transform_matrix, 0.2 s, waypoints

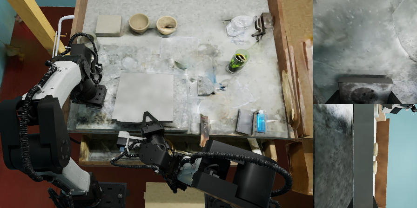R 248 67 78, 91 31 -26, 27 1 96, 13. L 303 256 45, -3 0 -100, -14 -99 0, 55. Camera 20 26 804, 35 2 -94, 3 -100 0
right matrix: -0.304 0.272 0.913 0.248 0.949 0.008 0.314 0.067 0.078 0.962 -0.261 0.078; gripper: 0.013
left matrix: 0.990 -0.141 -0.028 0.303 -0.141 -0.990 0.002 0.256 -0.028 0.002 -1.000 0.045; gripper: 0.055

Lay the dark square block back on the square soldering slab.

right matrix: -0.253 0.192 0.948 0.262 0.956 -0.102 0.276 0.070 0.149 0.976 -0.158 0.106; gripper: 0.000
left matrix: 0.989 -0.145 -0.014 0.306 -0.145 -0.989 -0.009 0.248 -0.012 0.011 -1.000 0.073; gripper: 0.034
